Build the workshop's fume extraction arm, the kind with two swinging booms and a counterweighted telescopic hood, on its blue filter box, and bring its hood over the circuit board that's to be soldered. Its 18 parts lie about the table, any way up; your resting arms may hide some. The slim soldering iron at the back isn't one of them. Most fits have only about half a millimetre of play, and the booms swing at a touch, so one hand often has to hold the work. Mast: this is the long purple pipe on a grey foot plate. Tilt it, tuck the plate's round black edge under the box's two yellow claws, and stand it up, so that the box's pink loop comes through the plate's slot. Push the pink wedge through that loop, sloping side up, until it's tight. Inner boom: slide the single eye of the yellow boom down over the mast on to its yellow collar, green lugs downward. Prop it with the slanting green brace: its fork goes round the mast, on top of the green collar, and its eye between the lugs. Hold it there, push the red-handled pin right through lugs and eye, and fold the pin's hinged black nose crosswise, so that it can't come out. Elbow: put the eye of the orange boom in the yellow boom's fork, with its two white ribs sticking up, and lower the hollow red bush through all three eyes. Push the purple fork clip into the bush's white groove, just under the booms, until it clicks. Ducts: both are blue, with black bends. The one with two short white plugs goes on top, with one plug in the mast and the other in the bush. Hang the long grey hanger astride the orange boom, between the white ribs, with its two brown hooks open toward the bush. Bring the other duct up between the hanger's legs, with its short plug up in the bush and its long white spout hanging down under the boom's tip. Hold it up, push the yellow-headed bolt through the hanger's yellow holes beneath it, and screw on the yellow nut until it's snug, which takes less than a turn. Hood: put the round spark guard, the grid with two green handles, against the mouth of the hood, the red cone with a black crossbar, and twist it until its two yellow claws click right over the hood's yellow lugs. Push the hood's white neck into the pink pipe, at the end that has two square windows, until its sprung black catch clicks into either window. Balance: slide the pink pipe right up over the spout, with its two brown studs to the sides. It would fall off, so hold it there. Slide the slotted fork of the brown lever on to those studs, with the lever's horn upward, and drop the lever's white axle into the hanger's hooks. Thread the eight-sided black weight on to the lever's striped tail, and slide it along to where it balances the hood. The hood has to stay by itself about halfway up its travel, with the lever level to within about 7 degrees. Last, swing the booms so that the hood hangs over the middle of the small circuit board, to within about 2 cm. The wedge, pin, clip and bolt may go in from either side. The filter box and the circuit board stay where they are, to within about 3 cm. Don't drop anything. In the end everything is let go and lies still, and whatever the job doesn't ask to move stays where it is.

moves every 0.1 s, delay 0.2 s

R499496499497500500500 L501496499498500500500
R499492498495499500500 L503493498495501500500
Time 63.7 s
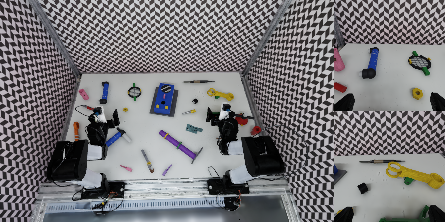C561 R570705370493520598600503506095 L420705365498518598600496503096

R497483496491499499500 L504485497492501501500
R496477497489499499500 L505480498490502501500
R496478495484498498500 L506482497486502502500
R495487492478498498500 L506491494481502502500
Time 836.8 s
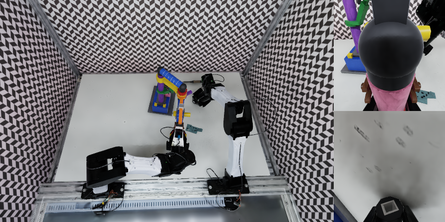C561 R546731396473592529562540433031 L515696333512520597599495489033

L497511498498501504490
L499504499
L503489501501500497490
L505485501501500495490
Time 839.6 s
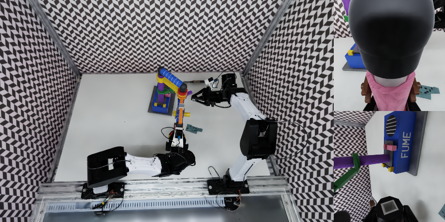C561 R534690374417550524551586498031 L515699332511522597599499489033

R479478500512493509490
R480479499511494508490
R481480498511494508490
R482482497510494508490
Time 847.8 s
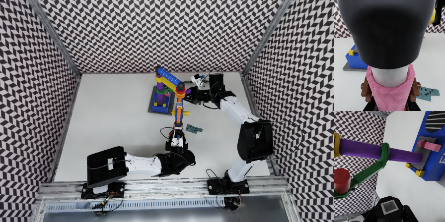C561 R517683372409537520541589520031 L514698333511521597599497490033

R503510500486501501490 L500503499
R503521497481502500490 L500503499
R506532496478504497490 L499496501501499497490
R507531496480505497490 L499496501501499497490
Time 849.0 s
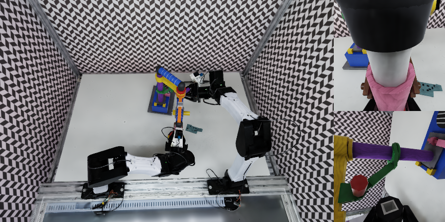C561 R516679373406533514534593513031 L514701332511523597599501488033

R506525499493504495490 L500495501501499497490
R506524499493503495490 L501495501
R505523498494503495490 L500495501
R504520498495502496490 L500496500
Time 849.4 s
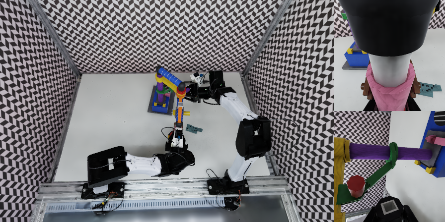C561 R516680373407533514535593510031 L514700332512523597599500488033

R503515497497502497490 L500496500
R502510498498501498490 L500497500
R501506499 L499497501
L499497501
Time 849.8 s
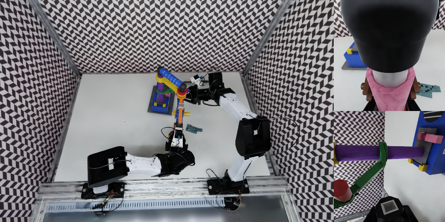C561 R517684373408537514538592505031 L514700332512523597599500488033

L499497501
L500497500
L500497500
L500497500
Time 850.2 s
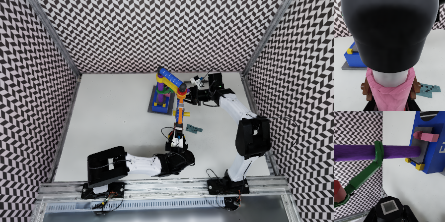C561 R517685372409538514539592505031 L514700332512523597599500488033

L500498501
L500498500
L500498500
R499502500499499501490 L501498500
R498505499498498502490 L500498500
R498505499498498502490 L500498500
R497504498498497503490 L501498500
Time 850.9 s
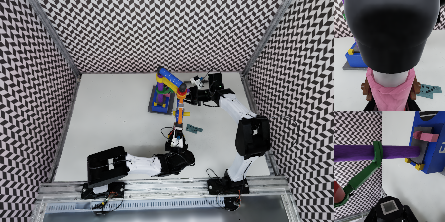C561 R517686373409538514539592504031 L514700332511522597599500489033

R497503498498496505490 L500498500
R497501497499496505490
R497499498500497504490
R498495498501498504490
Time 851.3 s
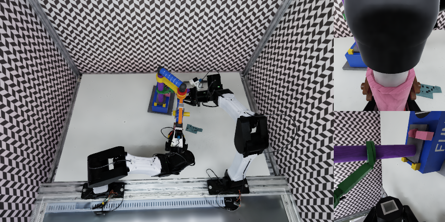C561 R517689373408538512539592502031 L514700332511522597599500489033

R498494498502498503490
R499494498502498503490
R499495498501498503490
R499496498501498503490
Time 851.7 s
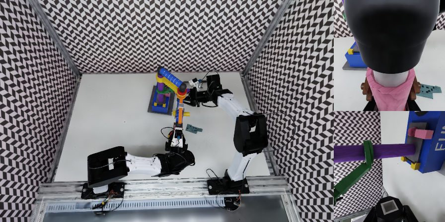C561 R516690373408537511537593501031 L514700332511522597599500489033

R500497499
hold
hold
hold
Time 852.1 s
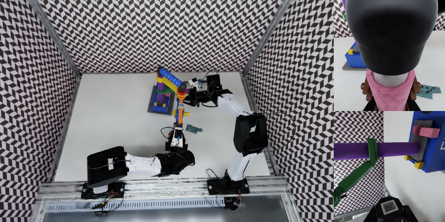C561 R516689372407535509535594503031 L514700332511522597599499489033

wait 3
R500502498498501499490
R500503496496501500490
R500502495496501500490
R499500495497501500490
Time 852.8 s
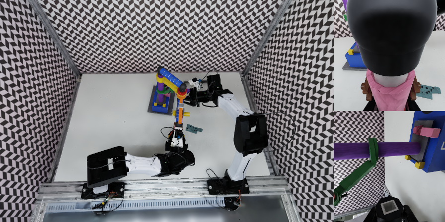C561 R516688372406534509534594503031 L514699332511522597599499489033

R498498495
R498496495
R497495496
R497493497
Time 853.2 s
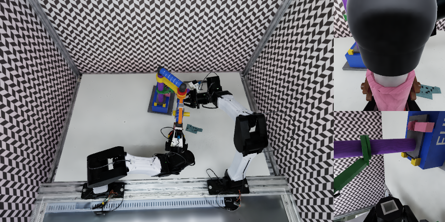C561 R517691371407535508535594499031 L514699332511522597599499489033

R498492497
R498492496
R498491494
R498489492
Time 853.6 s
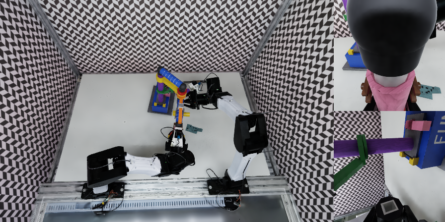C561 R517692370407535508535594499031 L514699332511522597599499489033

R498488493
R498488495
R498489496
R498490496
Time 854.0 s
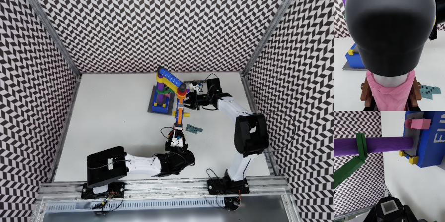C561 R517692370407534509534594499031 L514699332511522597599499489033

R498490496
R498490496
R498491496
R498494496
R497498496
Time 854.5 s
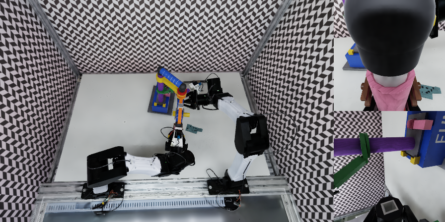C561 R517691369407534510535594500031 L514699332511522597599499489033

R497501497
R498501497
R498501497
R498501497
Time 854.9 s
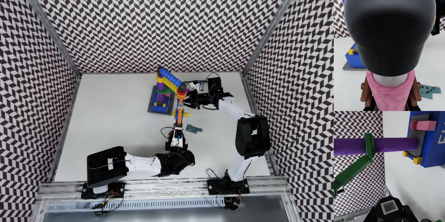C561 R517689369407535511535594500031 L514699332511522597599499489033

R498501497
R498501497
R499501498
hold
hold
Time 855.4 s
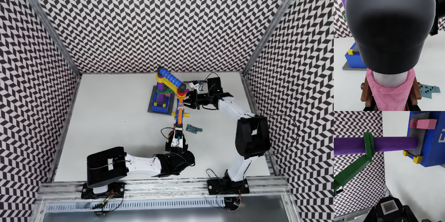C561 R516690369407535510535594499031 L514699332511522597599499488033

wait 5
R500500501
R500500503
R501500506
R502499508
R503499510
R503500513
R503501513
R503500512
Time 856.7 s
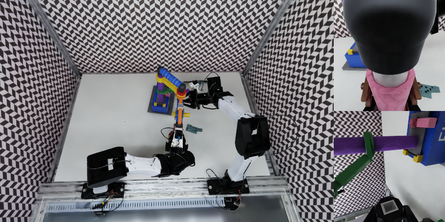C561 R516689369407536509536593498031 L514699332512522597599499488033

R503500512503501501490
R503499513503501501490
R503499512503501501490
R503499512503501501490
R503499512503501501490
R503499511503501501490
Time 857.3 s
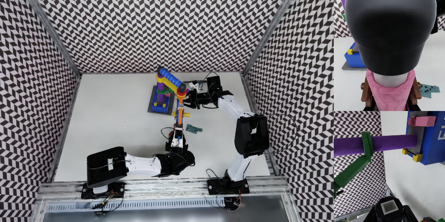C561 R516689369407536508536593496031 L514699332512522597599499488033

R503500509503502500490
R502499507503502499490
R503499506503502499490
R503500504
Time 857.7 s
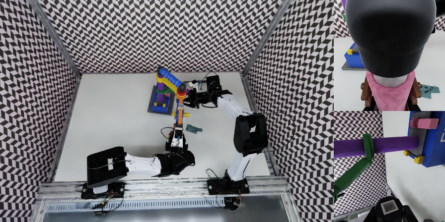C561 R516689370406534507534594497031 L514699332512522597599499488033

R503501504
R502501502
R501502501
R501502501
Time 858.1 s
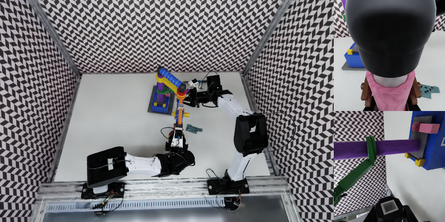C561 R516689371406534509534594499031 L514699332512522597599499488033

hold
hold
hold
hold
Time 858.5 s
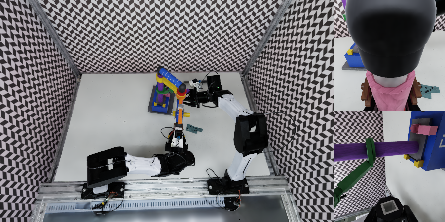C561 R516689372407534510535594499031 L514699332512522597599499488033

hold
R497501497499498500490
R495501495499497499490
R495501494499497499490
R496501494
R497501494
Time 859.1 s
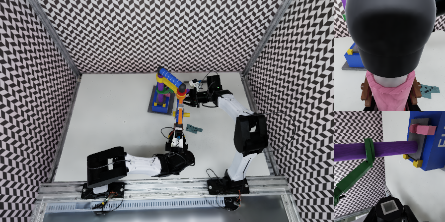C561 R516689372407535509535594499031 L514699332512522597599499488033

R497501494
R497501492
R497501491
R496501489
R496501487
R496500486
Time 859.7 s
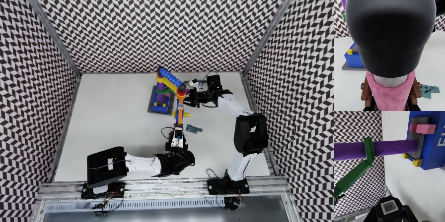C561 R516690371407535509535594498031 L514699332512522597599499488033

R495496486
R495493489502498501490
R496492491503498501490
R495494491
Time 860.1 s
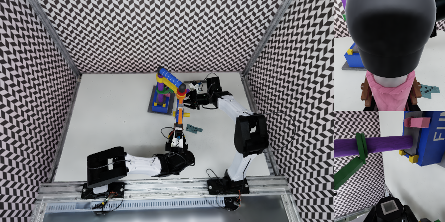C561 R517692369407536508536593496031 L514699332512522597599499488033

R495494491
R495494492
R495493492
R496494492
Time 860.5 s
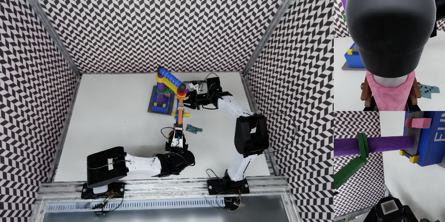C561 R517691369407536509536593498031 L514699332512522597599499488033

R496497492
R496500493
R497502493497498501490
R497502494497498501490
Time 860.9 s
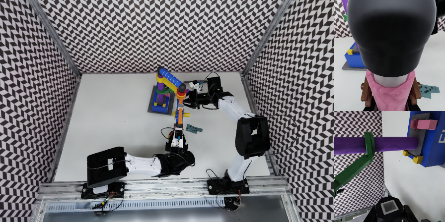C561 R516689369407536510536593501031 L514699332512522597599499488033

R497502494497498501490
R497502494497498501490
R497502494497498501490
R498502494497498501490
R498502494497498501490
R498501495
R498501495
R498501495
R498501496
R498501496
R498501495
R498501496
R498501495
R498501496
R498501496
R498501498
R498500501
R499500503
R499500506
R498501508
R498501510
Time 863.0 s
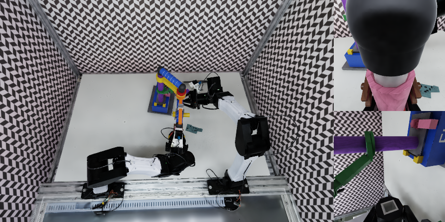C561 R516689369407536510536593501031 L515699332512522597599499488033

R498501509
R500500508
R501500508
R501500508
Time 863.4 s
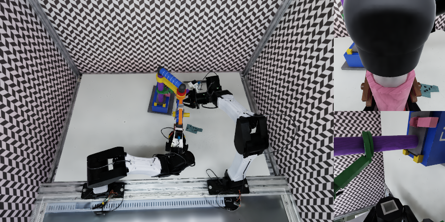C561 R516689369407537508537593498031 L515699332512523597599499488033

R501500508
R501501508
R501501508
R502500507
